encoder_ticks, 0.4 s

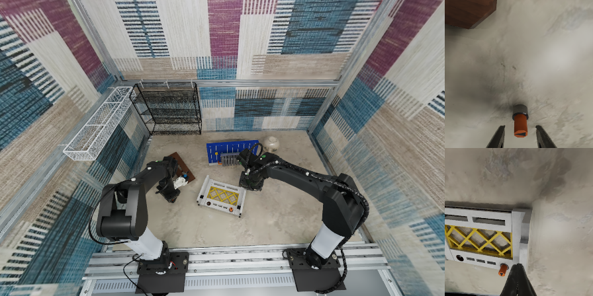R joints 39 104 80 -56 -5 58, 277 -57 94, 6 18 -98, -30 -93 -19, 0. L joints -1 98 60 -58 -6 41, 259 317 36, -12 10 -99, -67 -74 1, 35. Camera -46 56 799, 63 -1 -77, -3 -100 -1
2496,3226,2954,1407,1986,2705,0,2042,3169,2725,1393,1985,2513,35

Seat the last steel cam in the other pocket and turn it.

2496,3226,2954,1407,1986,2705,0,2042,3167,2712,1411,1981,2504,36
